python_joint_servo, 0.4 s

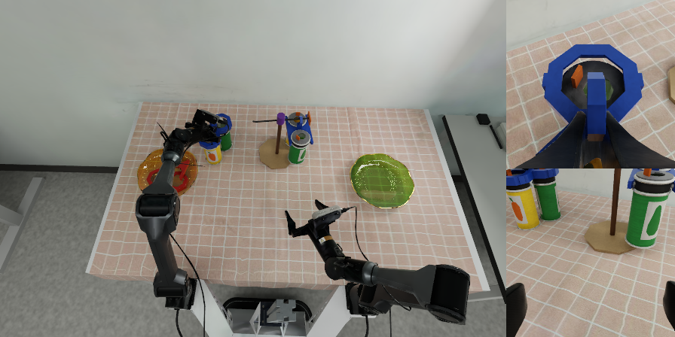R joints 68 71 -17 64 -48 -37, 243 -99 167, 87 36 -34, 38 -92 0, 101. L joints 4 116 -93 -51 32 65, 562 230 172, 69 -35 -64, -46 -89 -1, 9. Camera -91 41 1034, 49 3 -87, 3 -100 -1
right.servo_j([1.179, 1.244, -0.291, 1.110, -0.837, -0.641])
right.gripper.move(0.101)
left.servo_j([0.068, 2.026, -1.622, -0.891, 0.552, 1.133])
left.gripper.move(0.009)

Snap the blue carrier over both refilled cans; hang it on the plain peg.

right.gripper.move(0.102)
left.servo_j([0.059, 2.051, -1.609, -0.861, 0.551, 1.122])
left.gripper.move(0.000)
